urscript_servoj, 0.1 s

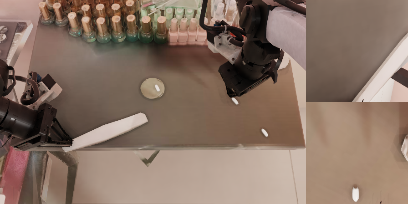R joints 6 117 86 -55 -1 -29, 395 -183 43, 7 3 -100, 58 -82 2, 32. L joints 10 111 58 -50 41 17, 280 169 15, -5 -67 -74, -1 -74 67, 1. Camera 3 3 703, 47 -1 -88, 1 -100 2
servoj([0.1098, 2.0452, 1.5047, -0.9667, -0.0123, -0.4989]) # right
rq_move(166) # right
servoj([0.1711, 1.9381, 1.0131, -0.8806, 0.7188, 0.2926]) # left
rq_move(251) # left

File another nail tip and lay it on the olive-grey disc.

servoj([0.1105, 2.0803, 1.4822, -0.9241, -0.0235, -0.5033]) # right
rq_move(163) # right
servoj([0.1708, 1.9536, 1.0040, -0.8727, 0.6867, 0.2938]) # left
rq_move(247) # left
